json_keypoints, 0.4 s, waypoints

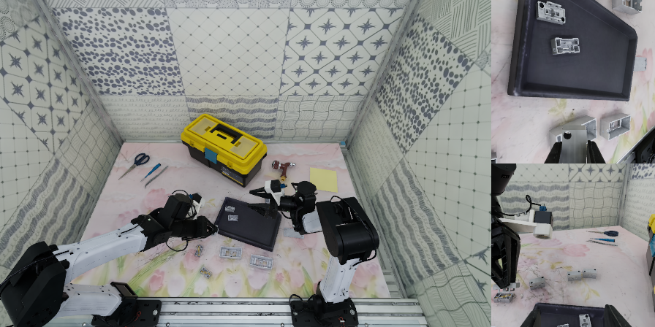R 324 -86 158, 15 99 -1, 99 -15 -1, 48. L 235 55 102, 27 -63 -73, -11 -77 63, 20. Camera -109 -63 886, 63 0 -77, 0 -100 0
{"right": {"points": [305.7, -204.6, 159.1, 290.2, -80.8, 158.6, 357.7, -91.1, 158.0]}, "left": {"points": [201.9, 130.6, 189.1, 232.5, 39.8, 114.2, 237.0, 70.3, 89.5]}}

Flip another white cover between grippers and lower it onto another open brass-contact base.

{"right": {"points": [305.6, -204.6, 158.9, 290.0, -80.8, 158.4, 357.6, -91.2, 157.8]}, "left": {"points": [174.3, 118.3, 191.3, 206.3, 68.4, 86.1, 211.1, 94.7, 78.7]}}
